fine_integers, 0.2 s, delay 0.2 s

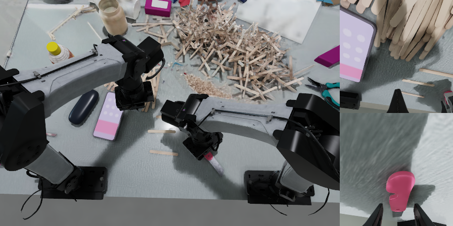R 93 -91 18, -26 -23 -94, 65 -76 0, 46. L 211 121 73, -18 -1 -98, 21 -98 -3, 0. Camera 4 20 717, 29 1 -96, 2 -100 0
9315,-9059,1805,27932,10224,-4970,4562,21094,12143,7308,-31032,-3356,2910,0

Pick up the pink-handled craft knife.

9307,-9065,989,27922,10220,-4975,4616,21039,12338,7324,-30977,-3283,2930,51
